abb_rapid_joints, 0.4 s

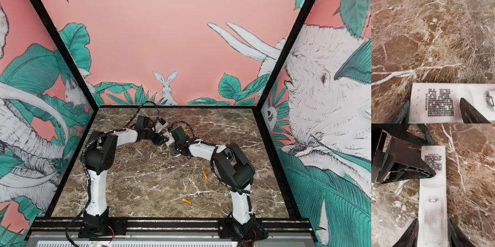R joints 39 113 74 -14 3 3, 391 4 51, 49 34 -80, 57 -82 0, 39. L joints -20 125 79 -5 33 22, 476 73 27, 36 -67 -65, -80 -58 16, 65. Camera -119 -57 880, 63 0 -77, 1 -100 0
T_ROB_R: MoveAbsJ [39.4,113.1,74.2,-14.1,3.1,3.4], vmax, fine, tool0;
T_ROB_R: g_MoveTo 39.2;
T_ROB_L: MoveAbsJ [-19.6,125.2,79.0,-4.8,32.9,22.1], vmax, fine, tool0;
T_ROB_L: g_MoveTo 65.4;

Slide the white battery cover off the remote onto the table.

T_ROB_R: MoveAbsJ [39.4,114.5,74.2,-13.9,3.1,3.5], vmax, fine, tool0;
T_ROB_R: g_MoveTo 38.3;
T_ROB_L: g_MoveTo 63.5;
